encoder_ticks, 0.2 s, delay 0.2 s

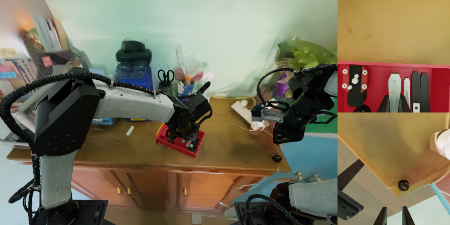R joints -15 78 59 -71 0 -67, 207 -369 123, -1 0 -100, 79 -62 -1, 19. L joints -58 118 83 -33 -13 -31, 281 -65 50, 38 -19 -91, -42 -91 1, 13. Camera -79 -4 555, 69 2 -72, 1 -100 -1
1872,2940,2719,1236,2052,1282,19,1391,3392,2991,1672,1902,1698,13

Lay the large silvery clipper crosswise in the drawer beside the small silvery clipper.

1872,2940,2719,1236,2052,1282,18,1398,3413,2944,1733,1894,1686,9
